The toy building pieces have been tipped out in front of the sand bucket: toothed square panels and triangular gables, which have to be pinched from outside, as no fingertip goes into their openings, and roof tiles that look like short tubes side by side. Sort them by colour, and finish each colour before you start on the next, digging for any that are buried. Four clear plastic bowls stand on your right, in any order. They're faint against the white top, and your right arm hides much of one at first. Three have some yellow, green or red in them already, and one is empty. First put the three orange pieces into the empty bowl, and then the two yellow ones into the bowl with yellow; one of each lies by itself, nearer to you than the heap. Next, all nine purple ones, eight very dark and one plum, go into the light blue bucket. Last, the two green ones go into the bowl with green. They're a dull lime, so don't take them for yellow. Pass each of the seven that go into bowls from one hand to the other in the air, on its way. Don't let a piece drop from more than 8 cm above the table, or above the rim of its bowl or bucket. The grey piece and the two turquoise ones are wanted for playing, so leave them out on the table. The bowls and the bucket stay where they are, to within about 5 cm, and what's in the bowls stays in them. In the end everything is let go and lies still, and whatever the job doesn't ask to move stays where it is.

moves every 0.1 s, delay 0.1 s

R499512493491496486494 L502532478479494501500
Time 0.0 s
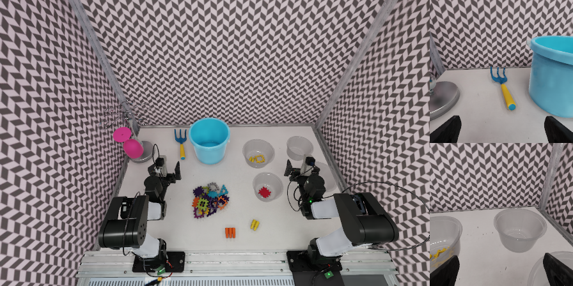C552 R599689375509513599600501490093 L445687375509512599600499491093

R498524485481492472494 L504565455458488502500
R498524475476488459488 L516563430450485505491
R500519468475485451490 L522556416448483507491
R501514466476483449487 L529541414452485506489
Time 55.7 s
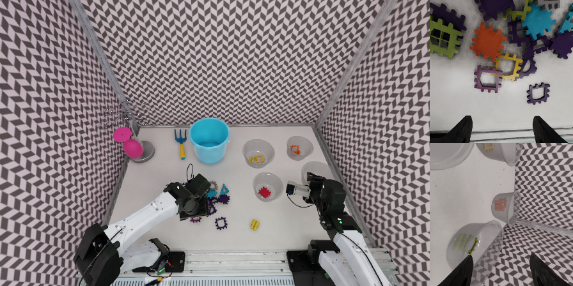C552 R600684349508548587503412548063 L482700318514598512598484513068

hold
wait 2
L491504506499515503500
L481508512499529507500
L468515524497537510500
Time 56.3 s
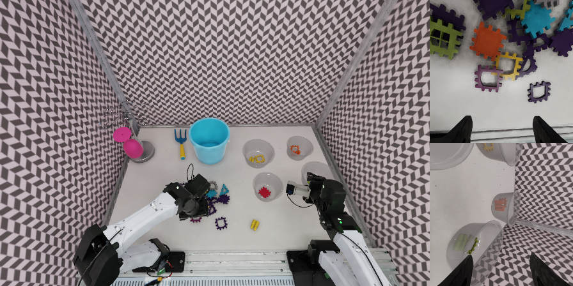C552 R600684349508548587503412548063 L480701318514598511599485508068

L460519532496540513500
L459523537496534511500
L462523541499527508500
L468522535500515504500
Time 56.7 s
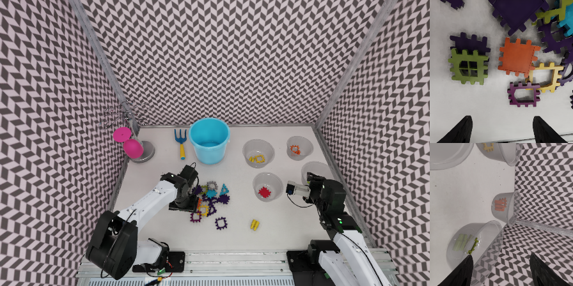C552 R600684349508548587503412548063 L467709325504600500598496483068

L473520527500506502500
L484512519501503501500
L492506513502503501500
L498502509502503501500
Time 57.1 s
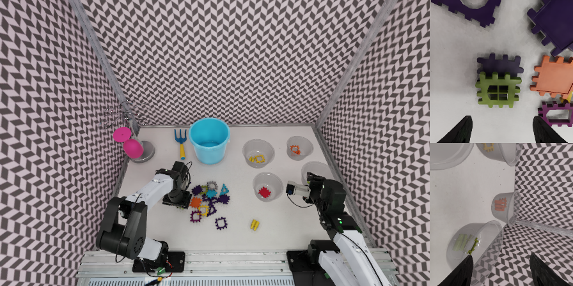C552 R600684349508548587503412548063 L459714331502600498598498478068

L498501507
L499507509502502500500
L500512512504502500500
L499517507502501500500
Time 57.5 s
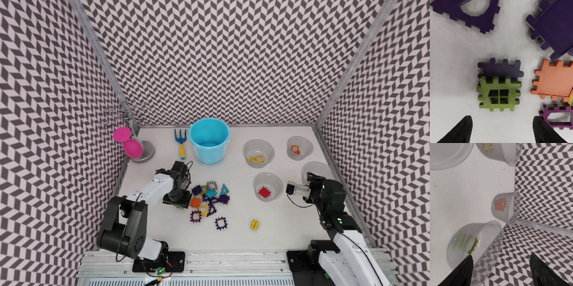C552 R600684349508548587503412548063 L459715333502600499597498477068

L497519500499501501500
L497514499
L497509501
L498504503
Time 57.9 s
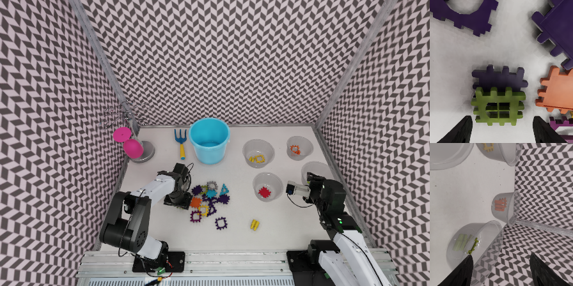C552 R600684349508548587503412548063 L459719333501600499597498476068

L497503502
L497503501
L497503500
L497503500
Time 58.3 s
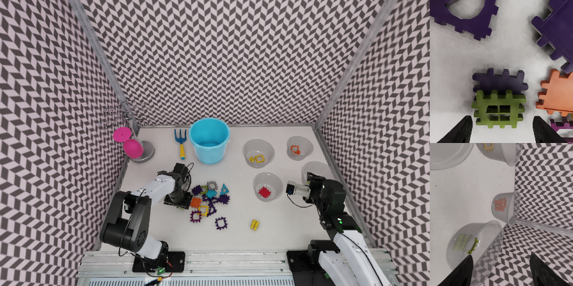C552 R600684349508548587503412548063 L459720333501600499597498476068

L498502500
hold
hold
hold
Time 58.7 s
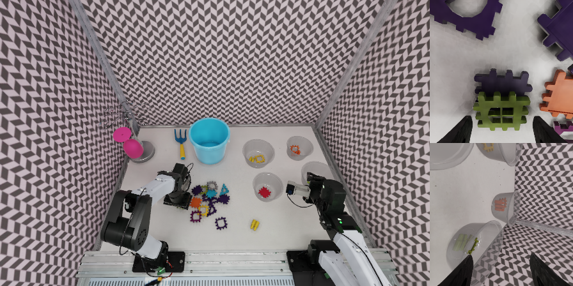C552 R600684349508548587503412548063 L458720333501600499597499476068

L500500500500500500464
L500500500500499500464
L500500500500499500479
L500500500500499500485
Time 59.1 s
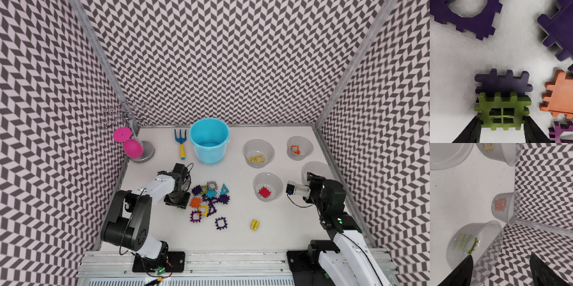C552 R600684349508548587503412548063 L458720333501600499597499476048

L500500500500499500485
L500500500500500500485
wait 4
L499491493497499500490
L497482486494499501490
L488471490494490501490
L481460498497482500490
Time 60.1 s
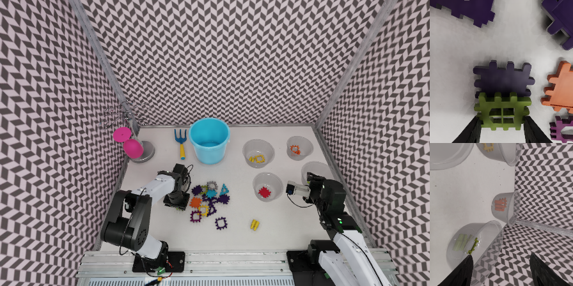C552 R600684349508548587503412548063 L457719331500600495597499476048

L463469510501469499490
L451483514502460499490
L454505510501464499490
L466518510501473499490
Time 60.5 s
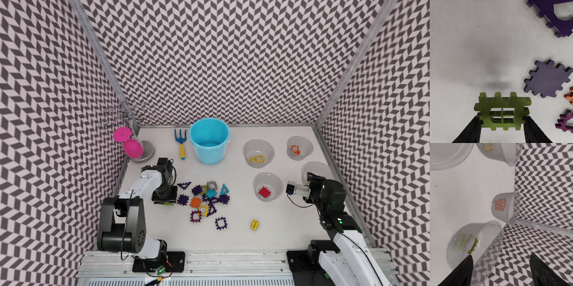C552 R600684349508548587503412548063 L444713334501600495600500509048

L485522505499486499490
L496522497497494498490
L502513497
L503505499
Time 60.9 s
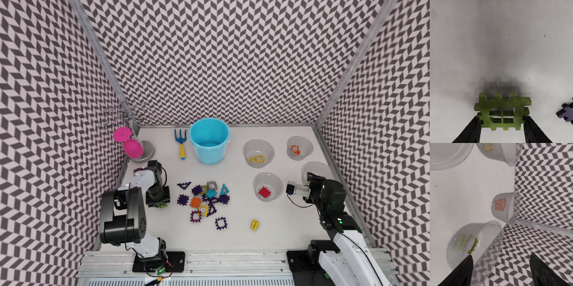C552 R600684349508548587503412548063 L437719333501600492597501525048

L503501502
L503500501
L503499500501499499517
L503499500500499499517
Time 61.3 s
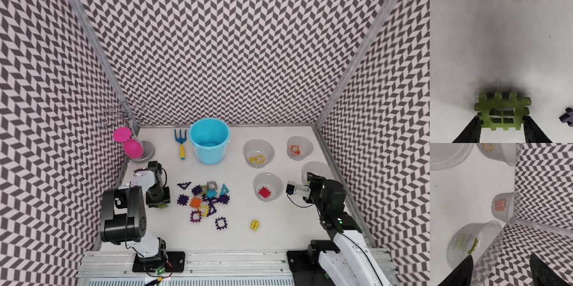C552 R600684349508548587503412548063 L437720334501600492597501525049

L504486493497494499514
L505473487494488499500
L519461494497469502508
L532454505502452505508
